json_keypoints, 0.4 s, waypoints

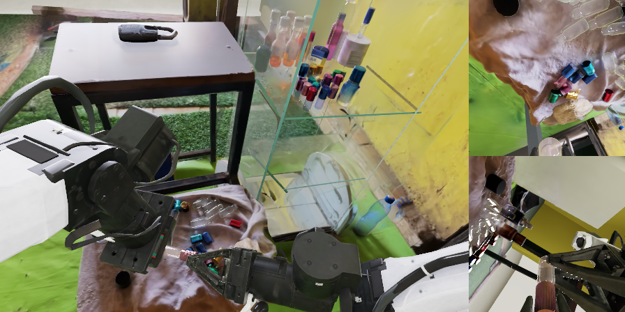R 184 63 147, 47 85 -23, -33 41 85, 15. L 214 112 148, 9 -29 -95, 87 -43 22, 15. Camera 6 95 568, 66 -23 -71, -22 -97 12
{"right": {"points": [127.9, -39.6, 174.5, 190.2, 55.4, 132.1, 178.6, 69.8, 162.2]}, "left": {"points": [202.6, 147.1, 262.4, 229.2, 104.9, 151.9, 198.6, 120.1, 144.3]}}

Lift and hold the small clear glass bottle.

{"right": {"points": [129.3, -39.4, 172.9, 180.9, 62.4, 132.9, 189.0, 65.1, 161.3]}, "left": {"points": [202.2, 147.2, 260.8, 221.5, 107.3, 148.8, 204.1, 116.2, 144.5]}}
